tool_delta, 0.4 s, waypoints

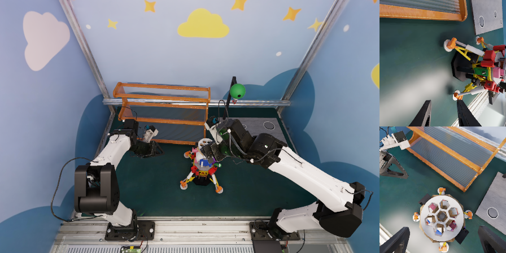R 99 579 388, -40 71 57, 81 -1 58, 88. L -129 739 442, 65 74 18, 76 -61 -23, 34. Camera 882, 2 77 64, 100 -2 0

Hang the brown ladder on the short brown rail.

R501500499500500500501 L462431478535504427501
